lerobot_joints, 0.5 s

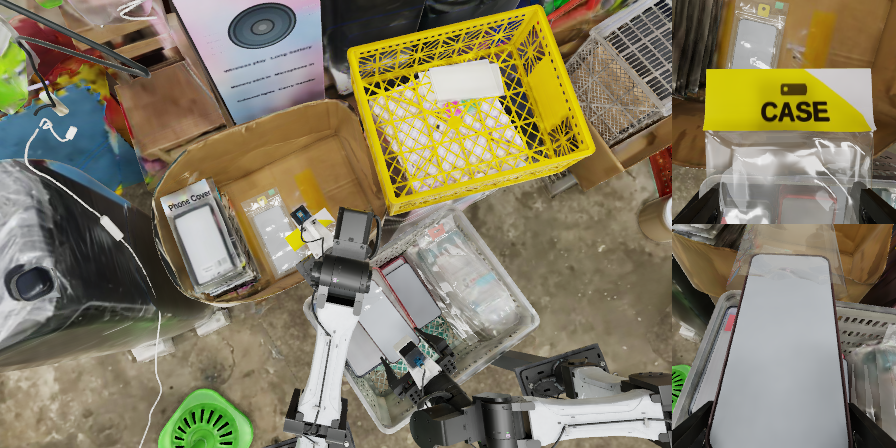R joints 79 92 83 -44 41 41, 187 61 926, 73 31 -61, 40 -92 1, 83. L joints -27 121 138 -93 -13 -48, 400 146 931, 32 9 -94, 36 -93 3, 83. Camera 279 167 1857, 18 -5 -98, -28 -96 0
{"right_j1.pos": 78.8, "right_j2.pos": 92.2, "right_j3.pos": 82.9, "right_j4.pos": -44.3, "right_j5.pos": 41.1, "right_j6.pos": 40.7, "right_grip.pos": 87, "left_j1.pos": -27.3, "left_j2.pos": 120.7, "left_j3.pos": 138.1, "left_j4.pos": -93.1, "left_j5.pos": -12.9, "left_j6.pos": -47.6, "left_grip.pos": 88}

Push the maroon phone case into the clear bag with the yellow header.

{"right_j1.pos": 82.0, "right_j2.pos": 90.0, "right_j3.pos": 80.8, "right_j4.pos": -46.4, "right_j5.pos": 43.2, "right_j6.pos": 44.1, "right_grip.pos": 87, "left_j1.pos": -27.2, "left_j2.pos": 120.6, "left_j3.pos": 137.9, "left_j4.pos": -92.3, "left_j5.pos": -13.4, "left_j6.pos": -47.4, "left_grip.pos": 76}
